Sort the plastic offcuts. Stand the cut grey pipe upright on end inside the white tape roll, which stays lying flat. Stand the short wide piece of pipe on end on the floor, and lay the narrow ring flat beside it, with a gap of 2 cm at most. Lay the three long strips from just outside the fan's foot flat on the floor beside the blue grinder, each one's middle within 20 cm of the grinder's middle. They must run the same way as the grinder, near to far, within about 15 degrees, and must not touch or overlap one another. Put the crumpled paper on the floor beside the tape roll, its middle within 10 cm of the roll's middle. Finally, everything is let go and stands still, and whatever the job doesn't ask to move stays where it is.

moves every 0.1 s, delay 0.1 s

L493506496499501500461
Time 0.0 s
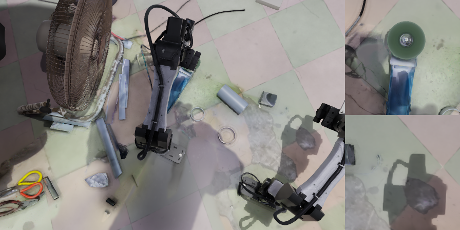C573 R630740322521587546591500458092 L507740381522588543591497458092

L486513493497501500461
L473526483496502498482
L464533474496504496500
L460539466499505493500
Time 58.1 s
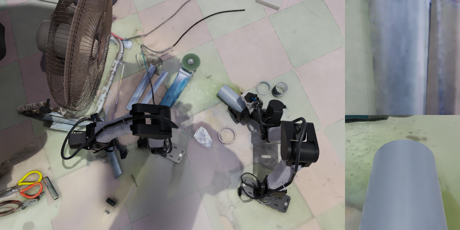C573 R566809361435537567572499570081 L429810317496599516593498536058

R500502503499502499490
R500501502500501499490
R500501501500500500490
R501500500500500500490
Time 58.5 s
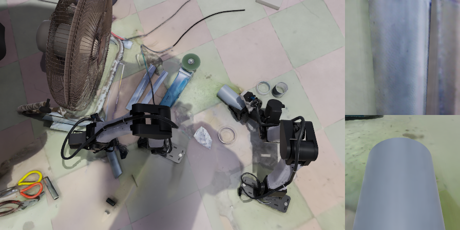C573 R566810362437538568573499568066 L429810317496599516593498536058

R500500499500500500490
R500500499500500500490
R500500499500500500495
R500493500500500500495
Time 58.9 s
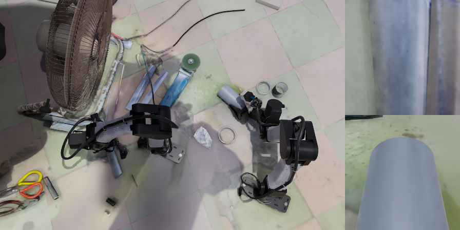C573 R566810362437538568573499568061 L429810317496599516593498536058

R500486500500500500495
R498473499498500498505
R497462499497501496500
R492458497495502490500
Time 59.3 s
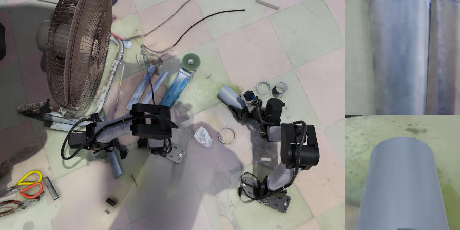C573 R566809361437542565573504568061 L429810317496599516593498536058

R488460496493502485500
R487466488491501478500
R489471485490500472500
R492471480491497466500
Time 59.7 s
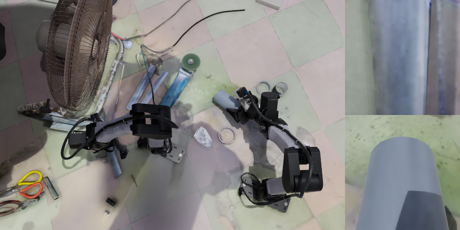C573 R560801353445566551574510567061 L429810317496599516593498536058

R495470479493494462500
R499466478498490458500
R502464477501487457500
R506465477503483457500
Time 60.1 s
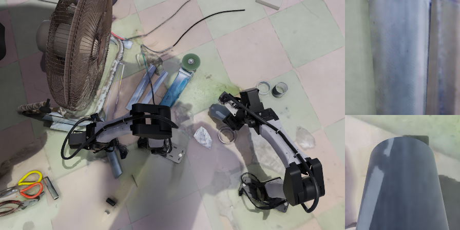C573 R555796341468589531569500572061 L429810317496599516593498536058

R508467478504481458500
R509475479503478459500
R509484480500476459500
R509492483498475462500
